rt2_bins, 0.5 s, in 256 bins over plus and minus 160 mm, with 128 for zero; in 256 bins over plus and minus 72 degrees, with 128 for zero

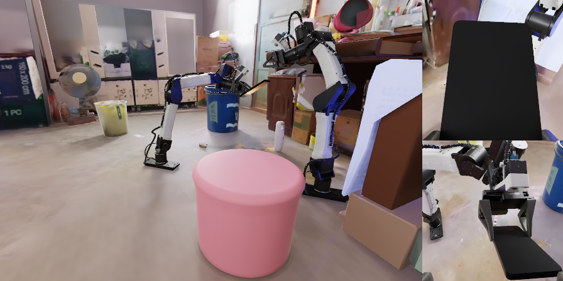R 199 -123 528, 30 87 -38, 94 -34 -3, 94. L 268 -19 404, -21 -96 -19, -97 19 14, 74. Camera -900 -239 512, 88 34 -32, 36 -93 0

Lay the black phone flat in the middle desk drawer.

0 128 128 128 128 128 128 0 127 128 131 126 127 126 166
